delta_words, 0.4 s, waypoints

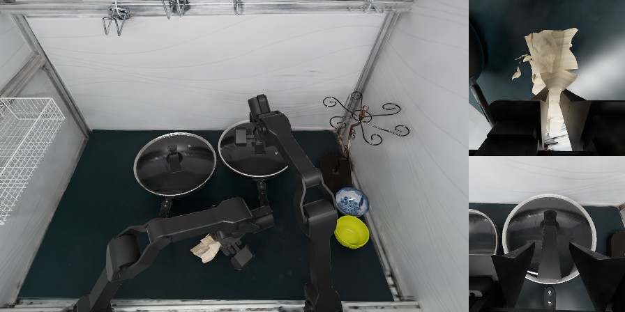R 96 688 661, 1 81 59, 100 -2 2, 56. L -37 801 336, -23 95 20, 64 30 -71, 11. Camera 890, 0 76 65, 100 0 0

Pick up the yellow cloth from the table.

R right 0 close 1 L right 2 down 18 near 4 tipnear 4 tipright 4 close 2
